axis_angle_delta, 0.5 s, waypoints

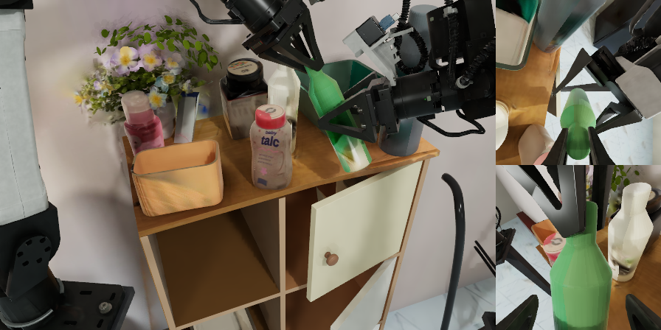R 278 -44 133, 18 92 -34, 95 -26 -20, 85. L 301 -9 199, -5 -69 -72, -70 -49 52, 19. Camera -243 2 428, 79 13 -60, 12 -99 -6

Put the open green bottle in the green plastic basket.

right position: -0.1 0.0 -0.1; rotation: -0.34 0.80 0.49 0.2; gripper: 4.3
left gripper: 0.0
